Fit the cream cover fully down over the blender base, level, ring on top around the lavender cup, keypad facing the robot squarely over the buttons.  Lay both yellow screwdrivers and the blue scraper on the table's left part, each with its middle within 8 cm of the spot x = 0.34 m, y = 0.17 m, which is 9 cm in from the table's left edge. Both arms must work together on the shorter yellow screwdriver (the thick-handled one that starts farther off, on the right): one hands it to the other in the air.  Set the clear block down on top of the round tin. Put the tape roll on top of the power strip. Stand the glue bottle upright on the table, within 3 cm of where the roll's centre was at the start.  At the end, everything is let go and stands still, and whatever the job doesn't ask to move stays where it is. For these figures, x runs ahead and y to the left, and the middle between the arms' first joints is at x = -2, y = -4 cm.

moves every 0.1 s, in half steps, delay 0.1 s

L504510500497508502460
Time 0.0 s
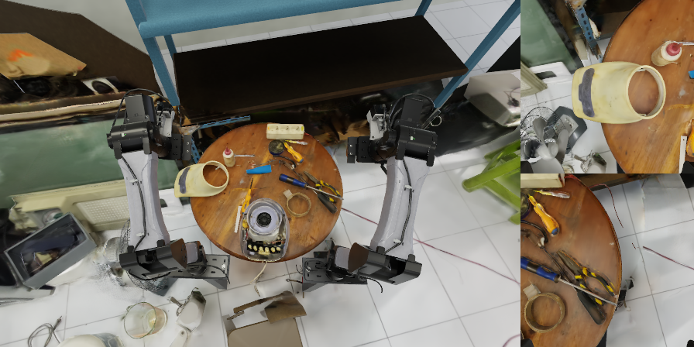C562 R574664354500588547600501498092 L436664357500588547600501498092

L510520501493518504460
L522542499484548516463
L532558495476576526483
L537568497470588529491
L532572495466586529500
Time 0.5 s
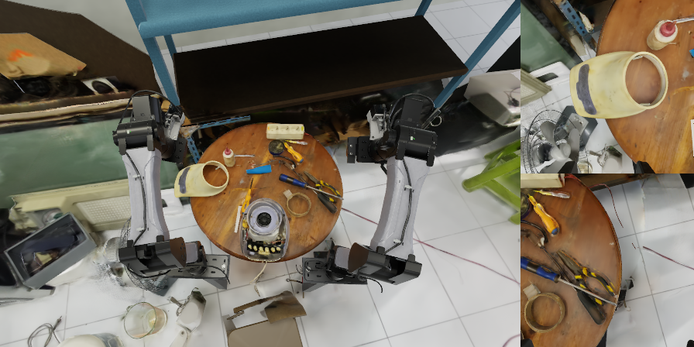C562 R574664354500588547600501498092 L441673358504593537593510466037

L528570488465580527500
L528570484464578526500
L526568480461576525500
L526566480461576525500
L523566480461576525500
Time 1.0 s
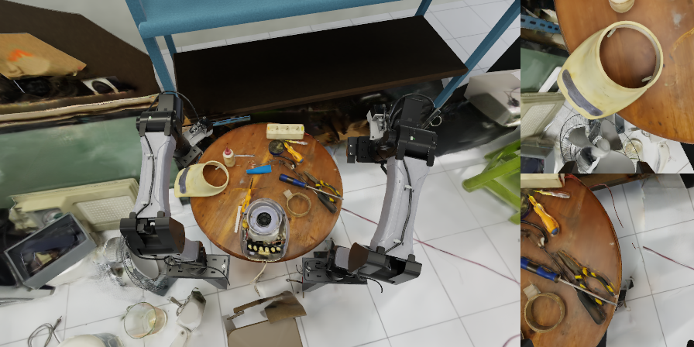C562 R574664354500588547600501498092 L446684360502598520569513429037

L524566477460576526500
L522566478460576526500
L523566480460576526500
L523568480460574526500
L521568481461572525500
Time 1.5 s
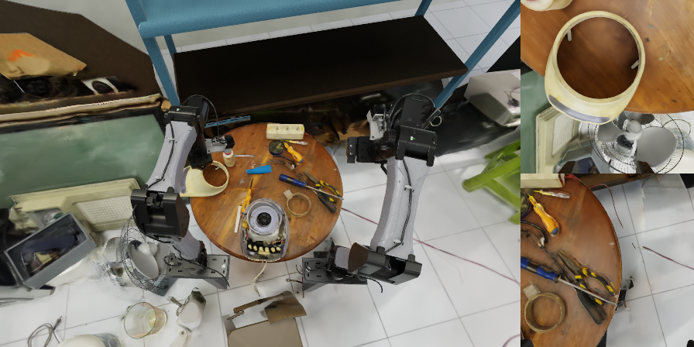C562 R574664354500588547600501498092 L452696361492600503528505404037

L521566481462566522500
L520562483464560521500
L515548482471540514500
L510536478475524508500
L500520477481510504500
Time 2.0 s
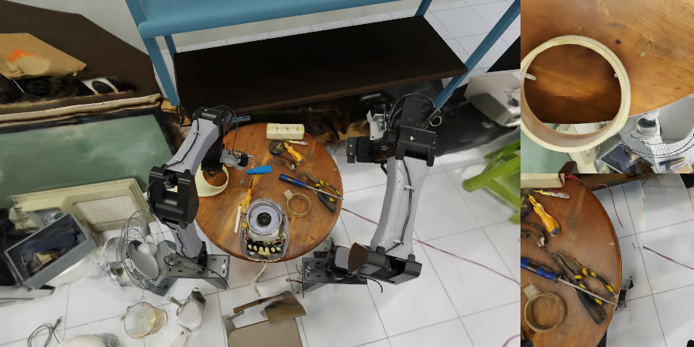C562 R574664354500588547600501498092 L458707360482598491497490401037

L497512479484506505500
L497508479486504504500
L497508479486504504500
L497508479486504504500
L497508479486504504500
L498506480488504503500
L498502480489504504500
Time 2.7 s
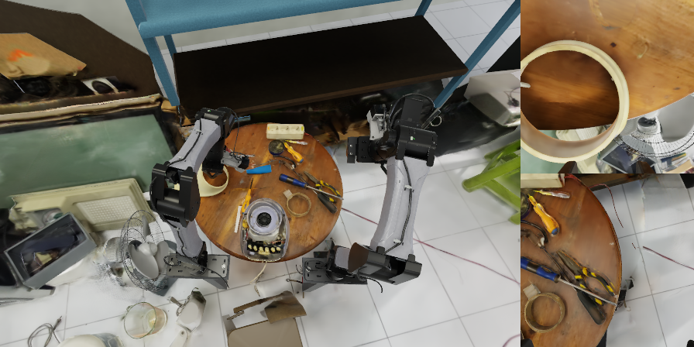C562 R574664354500588547600501498092 L458709360481598488495487401037

L496498481490502503500
L495498484492500502500
L496498489
L499498494
hold
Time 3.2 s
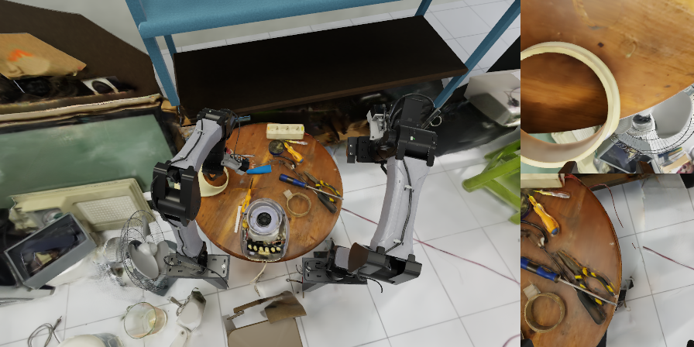C562 R574664354500588547600501498092 L458708358480597485494483402037

hold
hold
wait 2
L497516515509502499500
L493534527515504498500
L487558526515504498500
